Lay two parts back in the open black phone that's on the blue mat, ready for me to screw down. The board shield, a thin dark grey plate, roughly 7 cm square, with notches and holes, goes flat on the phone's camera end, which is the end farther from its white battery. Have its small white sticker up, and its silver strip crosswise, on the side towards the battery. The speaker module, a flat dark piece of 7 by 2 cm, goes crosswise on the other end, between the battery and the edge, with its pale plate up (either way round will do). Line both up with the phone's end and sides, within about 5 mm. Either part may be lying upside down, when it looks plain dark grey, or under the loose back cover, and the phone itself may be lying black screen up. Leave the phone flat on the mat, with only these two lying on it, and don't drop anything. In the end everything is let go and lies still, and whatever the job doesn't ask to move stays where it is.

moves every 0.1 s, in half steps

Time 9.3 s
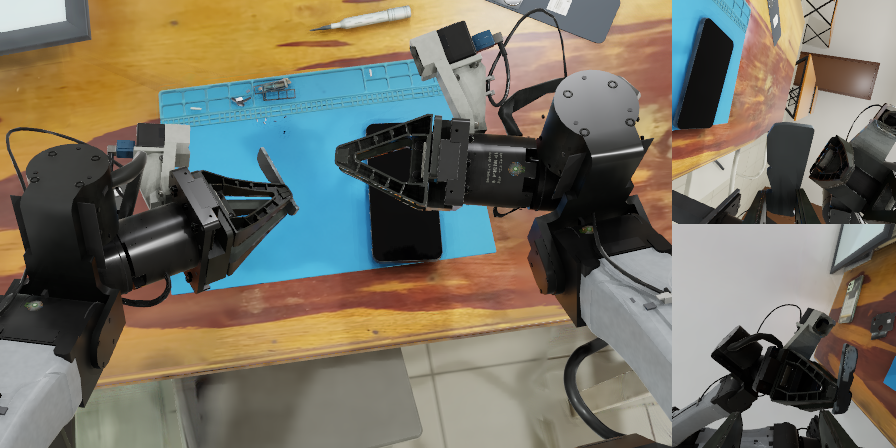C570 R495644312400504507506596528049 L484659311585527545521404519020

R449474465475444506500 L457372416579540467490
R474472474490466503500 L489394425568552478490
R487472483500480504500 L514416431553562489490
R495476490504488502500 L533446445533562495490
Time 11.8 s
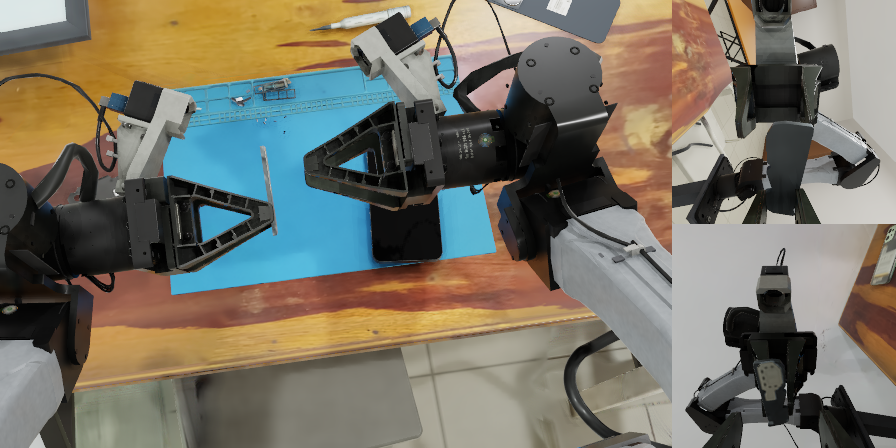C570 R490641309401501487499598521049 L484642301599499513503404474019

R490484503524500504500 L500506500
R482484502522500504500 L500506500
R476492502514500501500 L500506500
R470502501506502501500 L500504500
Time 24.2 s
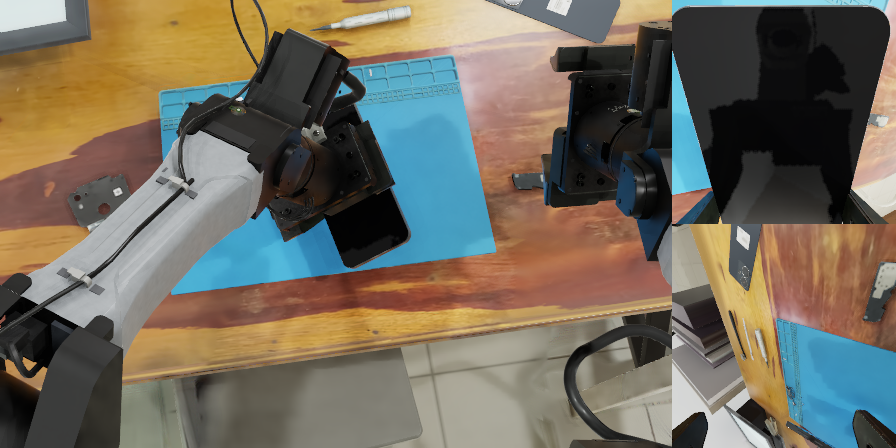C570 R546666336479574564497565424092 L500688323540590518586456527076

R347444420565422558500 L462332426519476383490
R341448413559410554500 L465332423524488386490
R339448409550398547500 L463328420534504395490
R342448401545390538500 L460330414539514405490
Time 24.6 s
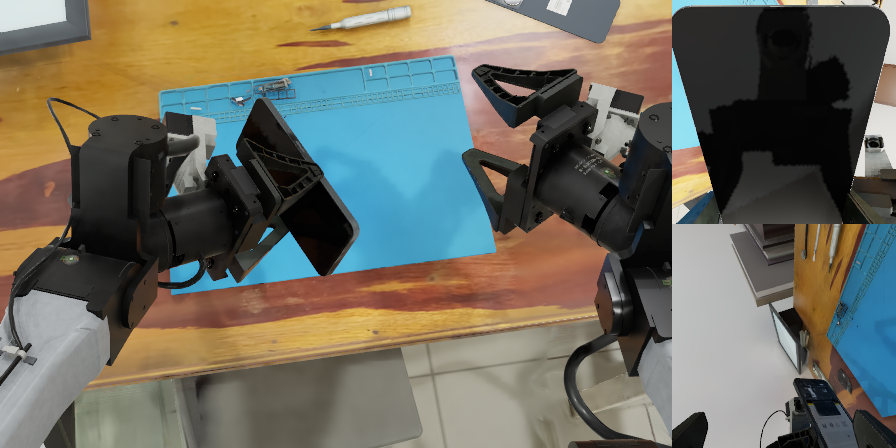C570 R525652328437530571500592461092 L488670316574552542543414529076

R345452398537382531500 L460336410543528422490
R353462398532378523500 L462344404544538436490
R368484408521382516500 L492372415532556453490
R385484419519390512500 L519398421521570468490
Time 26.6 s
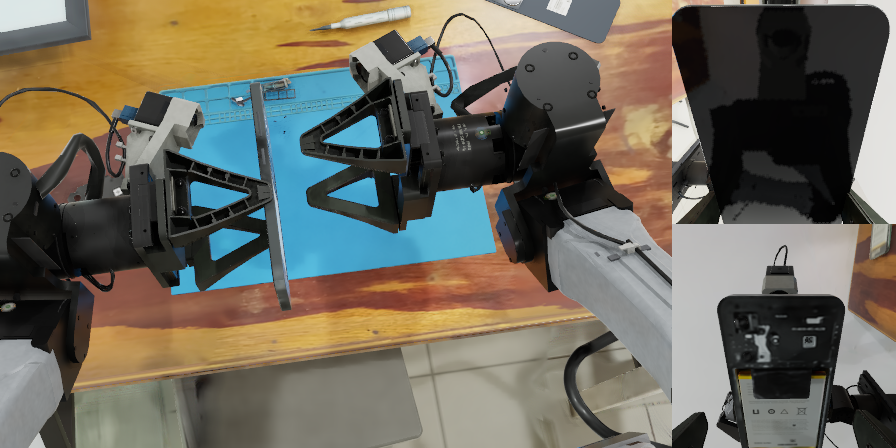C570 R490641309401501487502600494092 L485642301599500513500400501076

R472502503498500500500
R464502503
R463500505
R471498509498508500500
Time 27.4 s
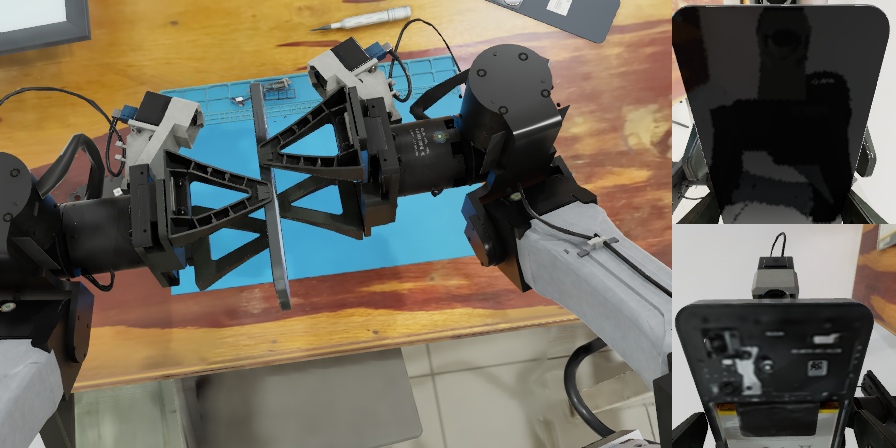C570 R482642307401501483502600494085 L485642301599500513500400500076

R499500512498508500474
R499500510498508500487
R499502510498506500490
R499502510498506500490
R499502510498506500490
R499502508498506500490
R499502508498506500490
R499502508498506500490
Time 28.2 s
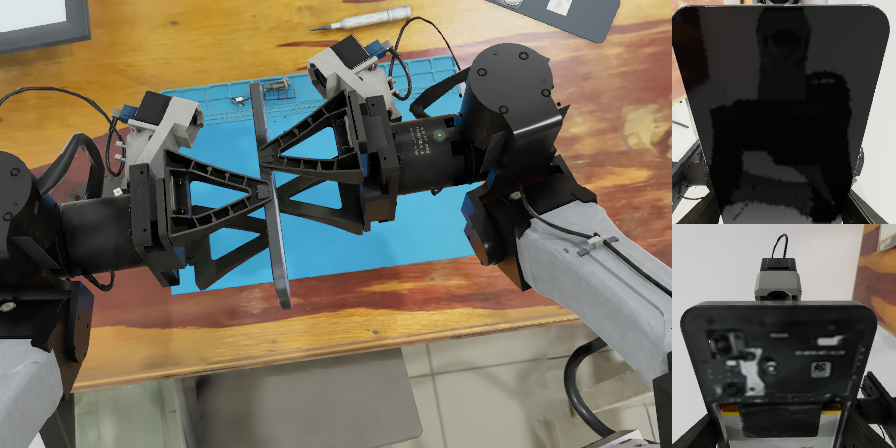C570 R482641307401501483502600494076 L485642301599500513500400501076

R499502508498506500490
R499502508
R499504506
R499504506
R499504506
R500504504
R500504504
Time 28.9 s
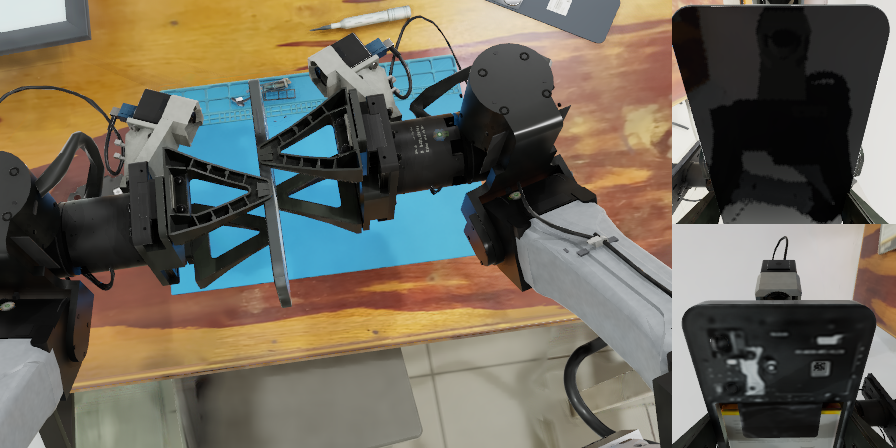C570 R482641307401501484502600495076 L484641301599500514500400500076

R500504504
R500504504
R500504504 L500504498
R500504502 L500504498
R500504502 L500504496
R500504502 L500502496
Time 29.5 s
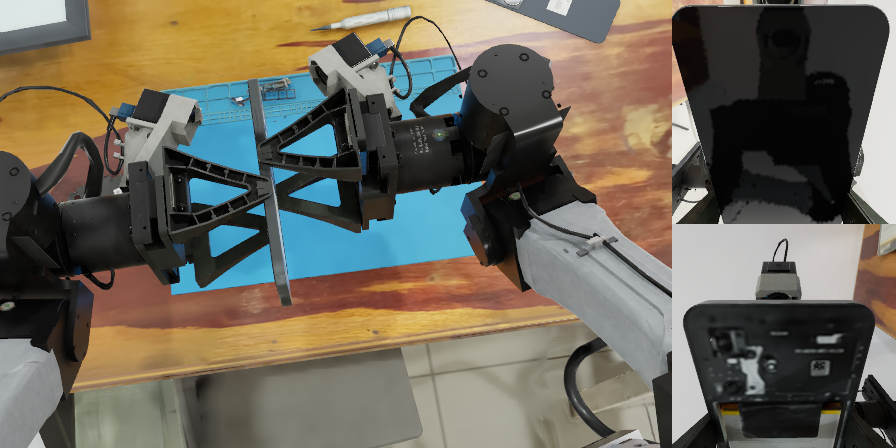C570 R482641308401501485502600494076 L484641302599500515500400500076

L500502496
L500502496
L500504496
L500502496
L500502496
L500502496500502500517
L500502496500502500517
R502500496 L500502496500502500511
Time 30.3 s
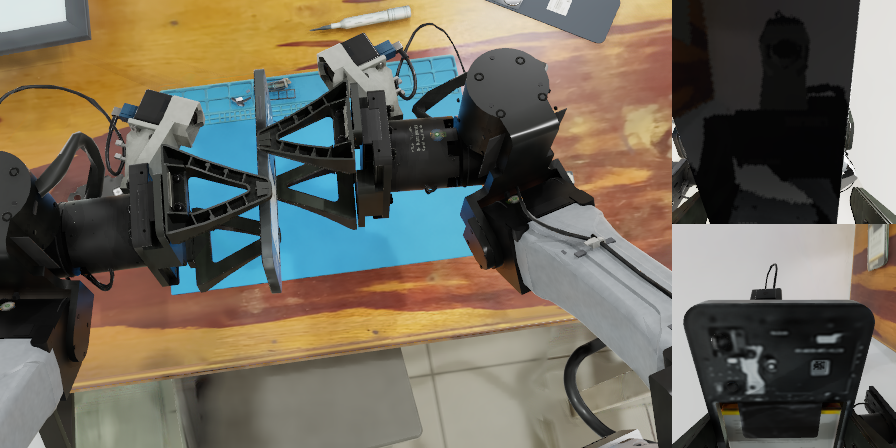C570 R482643311400502494502599490076 L485641301599500512500400499091

R502488476508484503490 L500504502
R503486470508480503490 L499502506
R503488468508480503490 L499504506
R503488470508480503490 L491502505498494500500
R503488472506482503490 L482504504498492500500
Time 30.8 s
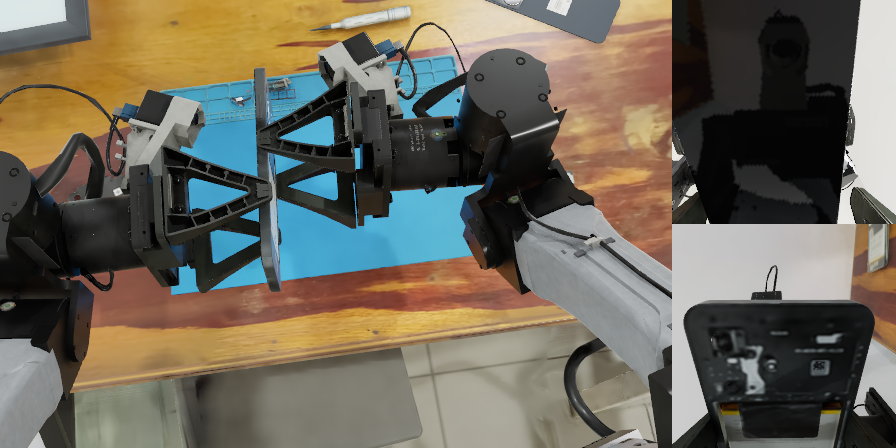C570 R482643311400502494502600491076 L485641300599500512500400499091

R510490477506484501490 L462506503498482500500
R516492483504488500490 L439508505500474500500
R524502496508500499490 L422524521498452504500
R531510509512512497490 L414544536493436507500
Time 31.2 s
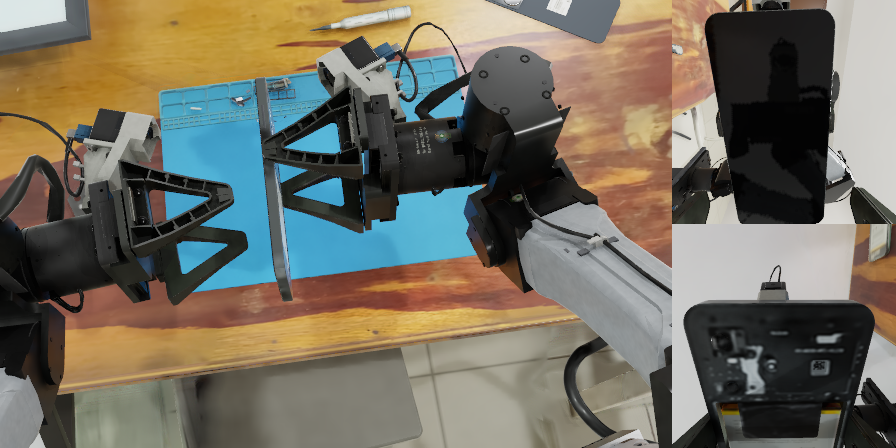C570 R483644310401502489503600492076 L476643300596501526501400502091

R532532521525528486490 L404570562494418524500
R528550529538540477490 L396586585492406539500
R522564542560542461490 L387598598490412563500
R519572556571542446490 L376606603483420583500
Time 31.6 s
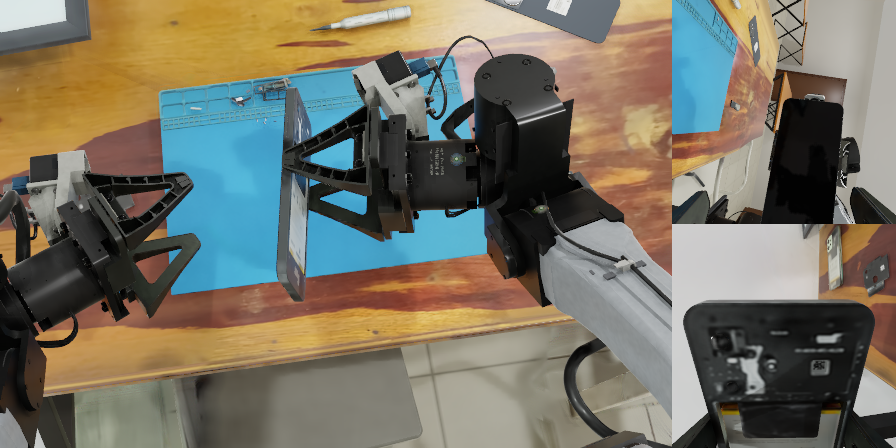C570 R487652312401515503514599495076 L466656307580519556510402518091

R517574562583526431490 L368598607475444602500
R516560570590512420490 L362590610470462616500
R512550571592488410490 L362592604459490625500
R511558575585474399490 L363596596448512628500
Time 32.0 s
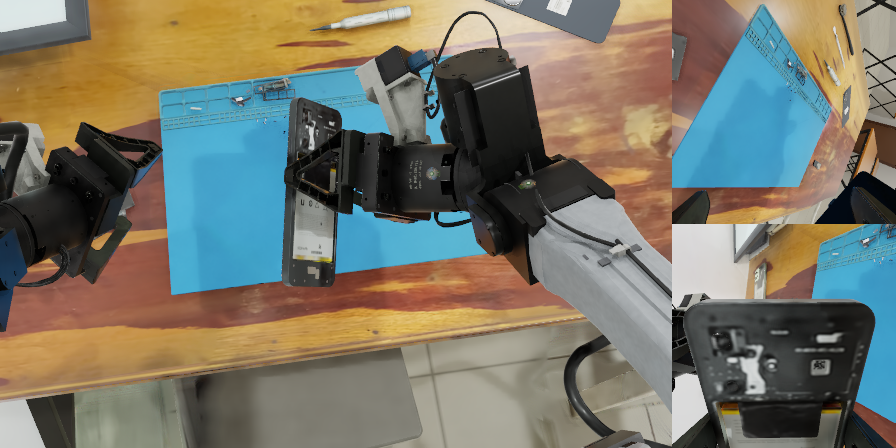C570 R490667318415549520553583519076 L449673321548567557547426548091

R515572574574454390490 L370598585443532619500
R520574572567438386490 L375598573442544611500
R522570572558416387490 L399596547448540584500
R522570570546402386490 L421592527458534561500
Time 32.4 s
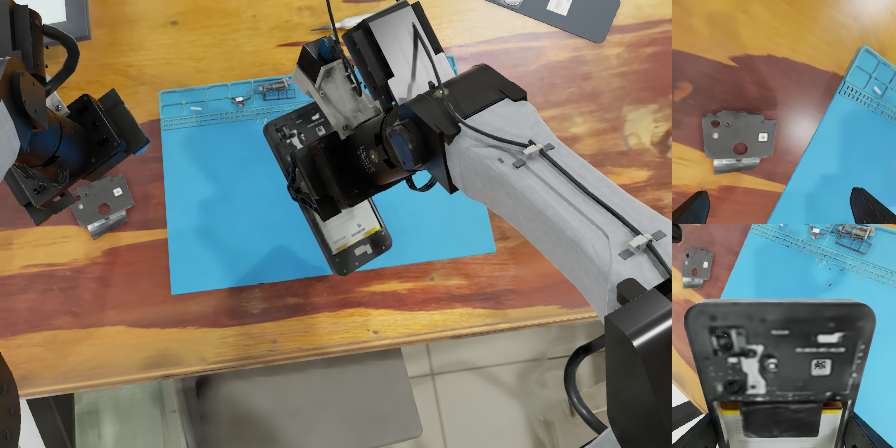C570 R493683326456589513575528559076 L434692333511598518585481550091

R521572562531402400490 L445568509471520536500
R521574552518410415490 L464550501480510522500
R523574532505436440490 L476522502491504513500
R518572520498456458490 L482508504495502510500
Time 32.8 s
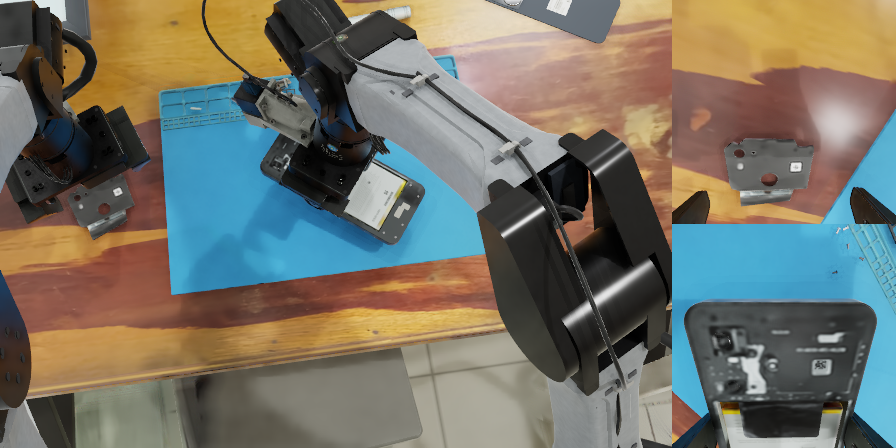C570 R496697333490599506549500587076 L430700332503600508589494545091

R516560505492476473490 L486504505495500508500
R510550499492486481490 L488504505495498508500
R506534497493492487490 L488506503495498506500
R502522498495496491490 L488506501495498506500
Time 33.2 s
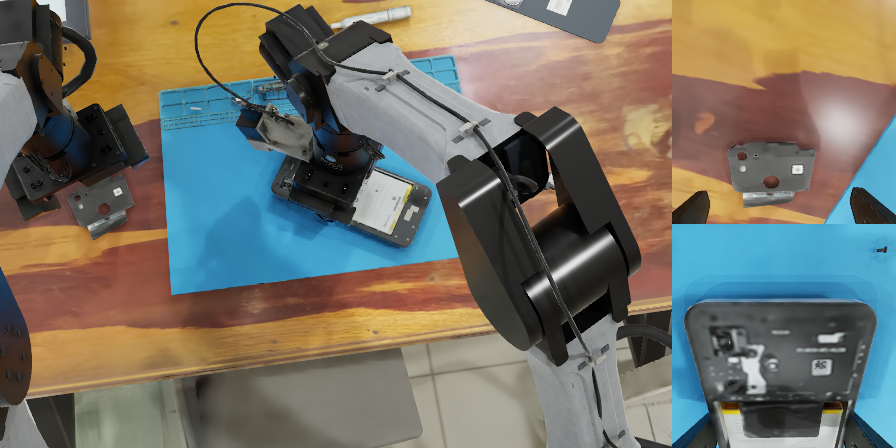C570 R498705333499600501543500590076 L429700333502600508590495544091

R500512498497496494490 L492506501
R498508498496498496490 L494502501
R498506498 L496500502
R498504498
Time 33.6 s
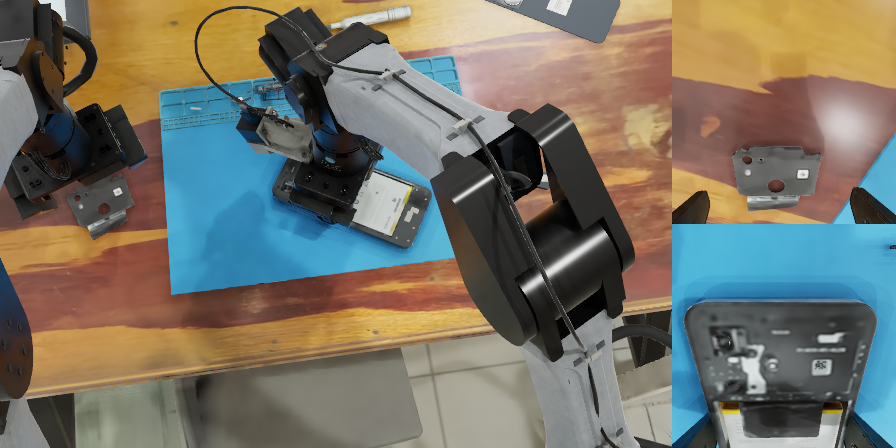C570 R498706333500600500542500591076 L428700333500600507590497544091

hold
hold
hold
R498502498498498496514 L503516494494500499500
R498502500500498496507 L505532488490500499500
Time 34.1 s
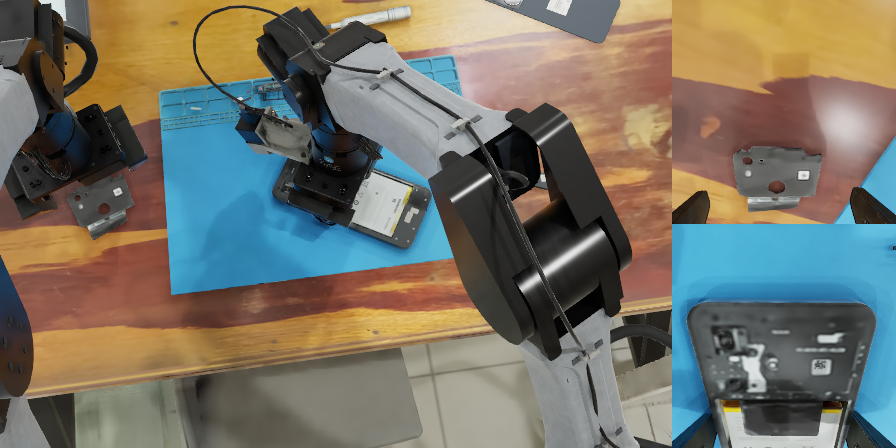C570 R497706333500600499542500591083 L428701333499600505590498544091

R498498500 L505538486488500499500
R502498498500500498500 L505534486490500499500
R502494500502500500509 L505526490492500499500
R502492502502500502509 L505520490
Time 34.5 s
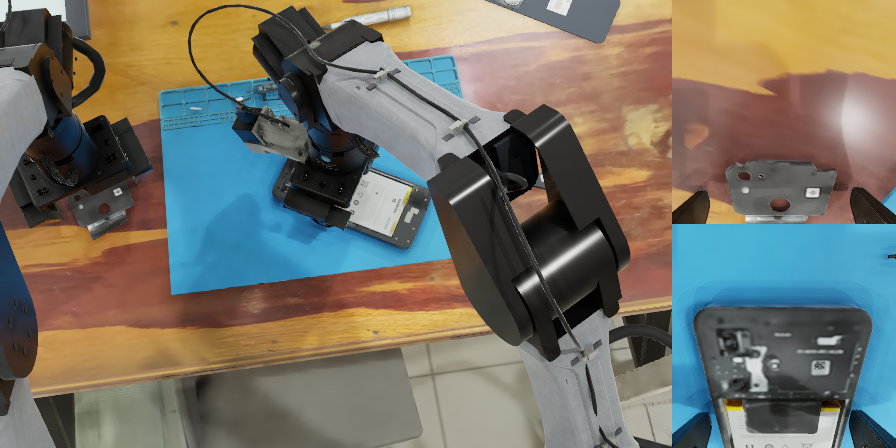C570 R497706333501600500541500591087 L428706332500600501590500544091

R502486502504500502505 L505516492
R500482502 L505512492496500500500
R499462506507502507500 L505514488
R499442510513504509500 L505516488
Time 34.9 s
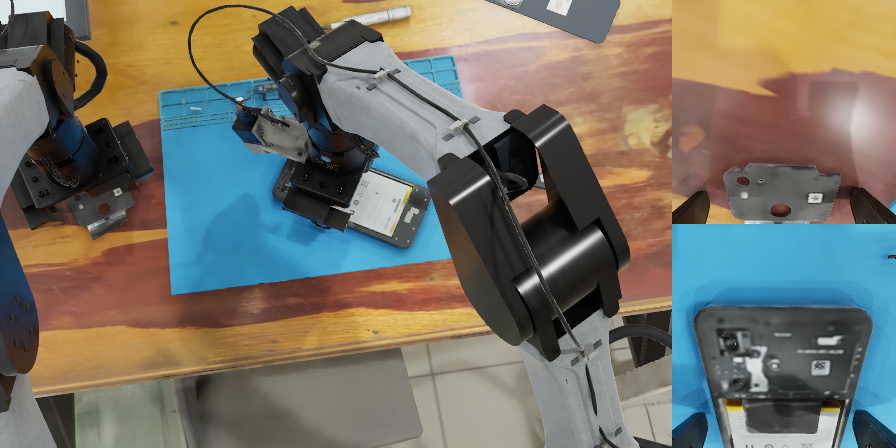C570 R497705333501600500541500591092 L428707331500600499590500544091

R513426513517526514500 L505514490
R529416517519546516500 L505514488
R559434509511582515460 L505514488
R590462506503610512460 L505514488
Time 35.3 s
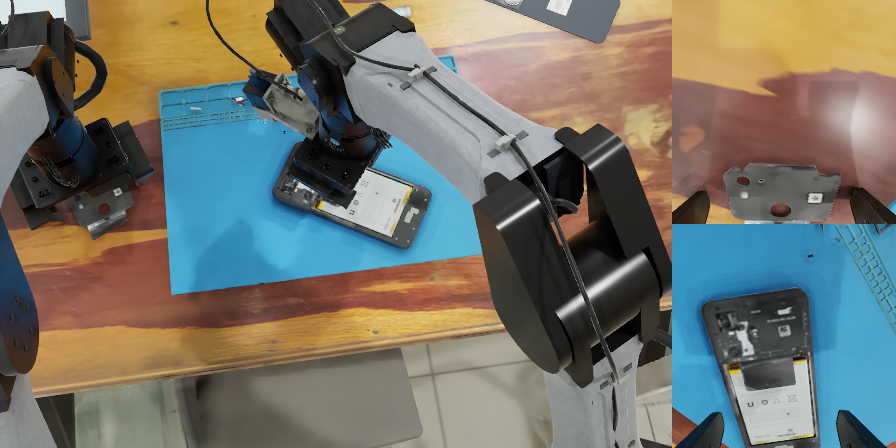C570 R500695335496600508560496580062 L428707331500600499590500544091

R604482505497630514477 L505514488
R604486503497638516500 L505514488
R602482505500642518500 L505514488
R600480503502644518500 L505514488
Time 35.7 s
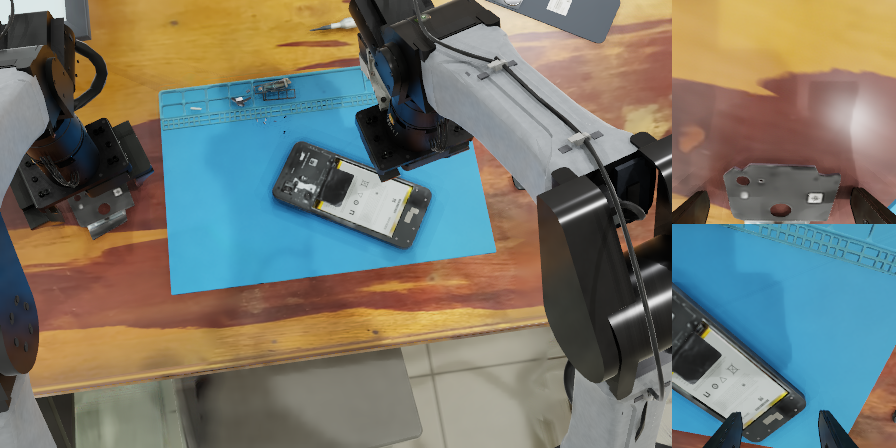C570 R516694336497600508597501526049 L428707331500600499590500544091

R598480503502646520500 L505514488
R598484501502648520500 L505514488
R598484501502648520500 L505514488
R599484499504648522500 L505514488
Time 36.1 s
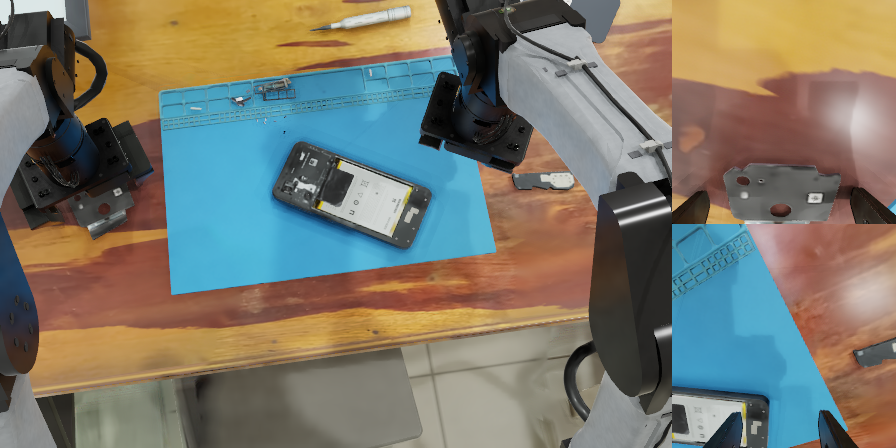C570 R531692338497599511589508456049 L428707331500600499590500544091

R598484501506648523500 L505514488
R599486499506648523500 L505514488
R591494496504640522500 L505514488
R585504494502632520500 L505514488
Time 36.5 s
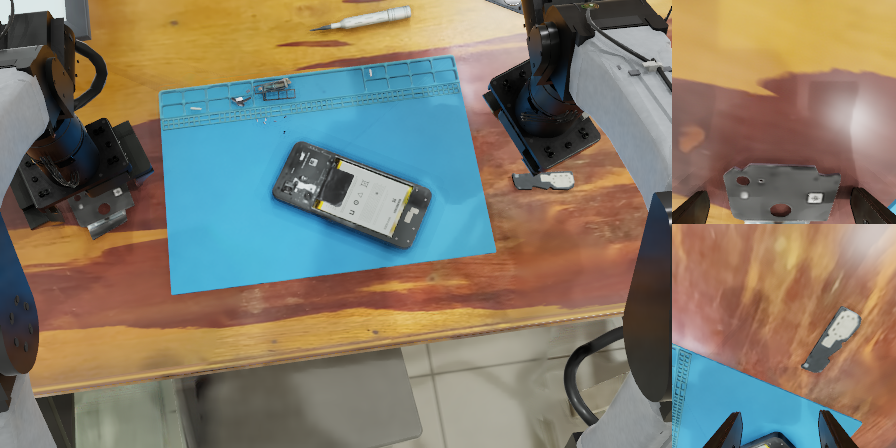C570 R544691340498599515545514412049 L428707331500600499590500544091

R564528486495602516500 L505514488
R544550480487576511500 L505514488
R524560478483546507500 L505514488
R514566475482526504500 L505514488
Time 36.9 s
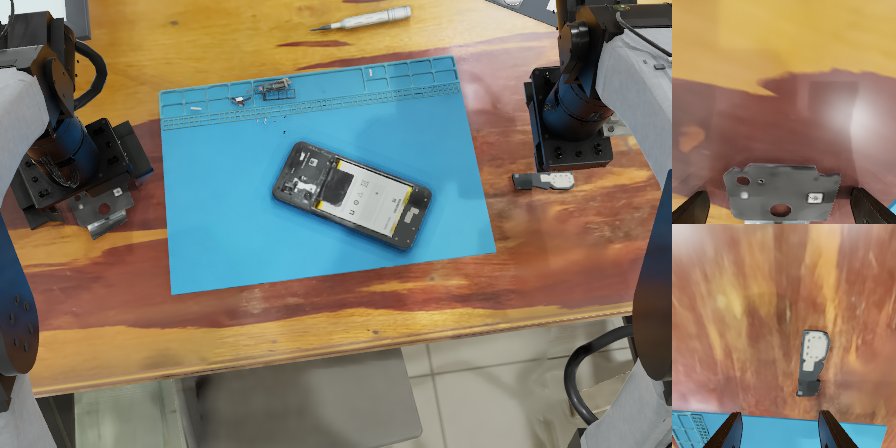C570 R552696340499599511503511401049 L428707331500600499590500544091

R510546479486516503500 L505514488
R508528481492512501500 L505514488
R507518485496508502500 L505514488
R507514485496508502500 L503514488
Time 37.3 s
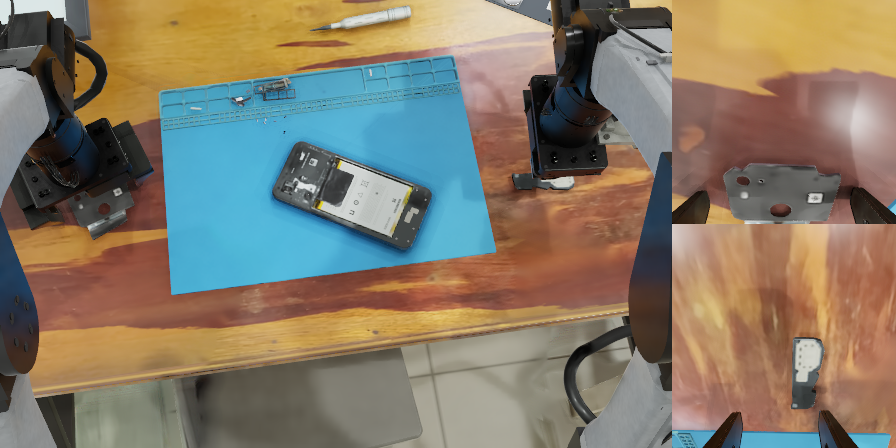C570 R552699339499600508501508400049 L428707331500600499590500544091

R507516485496506502500 L505514488
R507516485496506502500 L505514488
R507512489498506502500 L505514488
R505506492 L505514488
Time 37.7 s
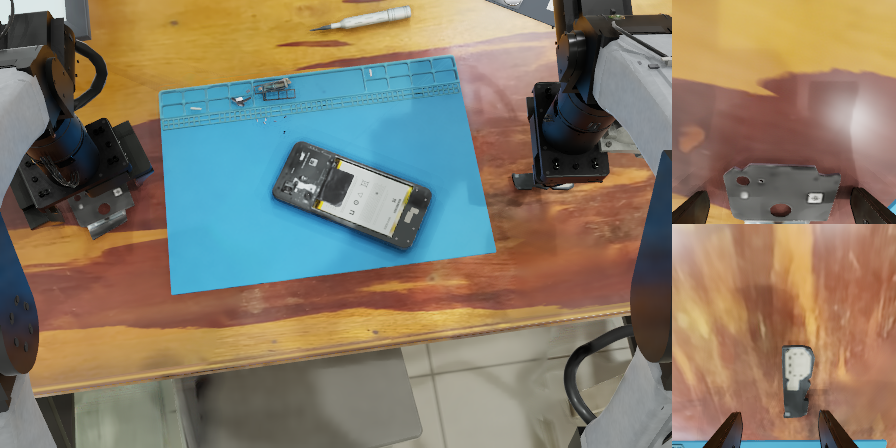C570 R553700337499600506498506400049 L428707331500600499590500544091

L505514488
L505514488
L505514488
L505514488
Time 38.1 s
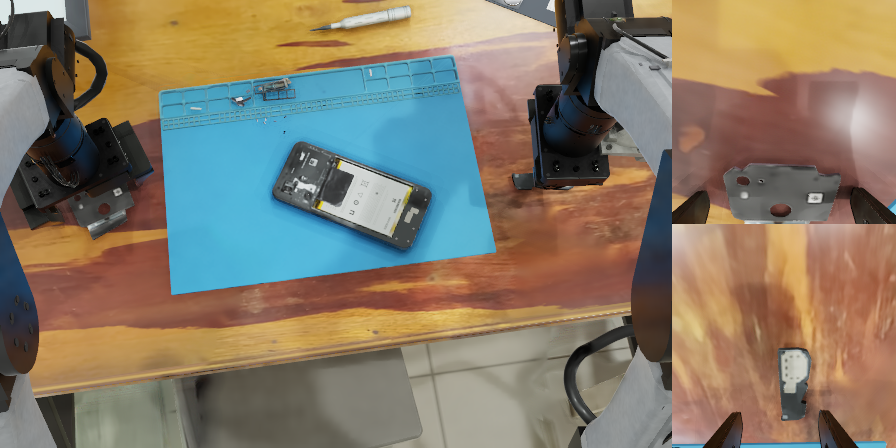C570 R553701337498600506497506400049 L428707331500600499590500544091

L505514488
R496512498496498500500 L505508490
R494526495490498499500 L505504492
R495534493488498499500 L503504492498500500463
R495540491486498499500 L503504492498500500463
R496528496490498499500 L501504492498500500482
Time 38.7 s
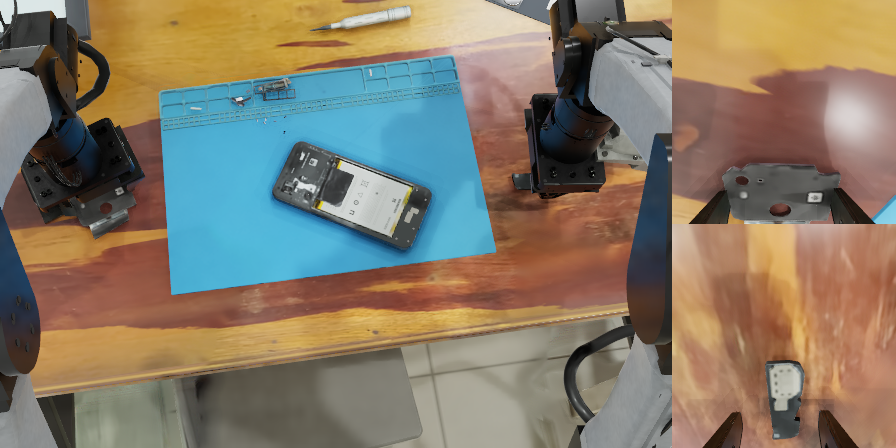C570 R553705336498600501497501400049 L429707331500600499590500544065

R496522498492498499500 L499504492498500500490
R496516498 L499504492498500500490
R496514500 L499504492498500500490
R496514500496498500500 L499496494500500500490
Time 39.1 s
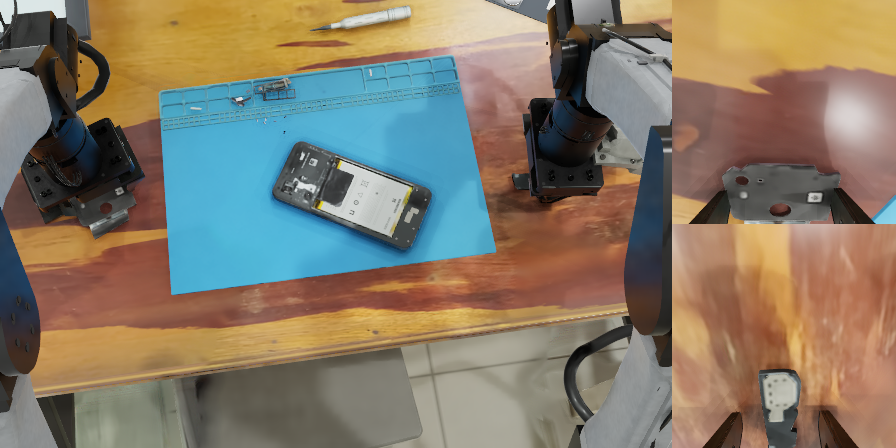C570 R553707335498600499497499400049 L429707331500600499590500544065

R496516498 L498486496502500500490
R496514498494498499500 L500462502510498501490
R496512498 L499436510518498502490
R496512498 L524414520522492500490
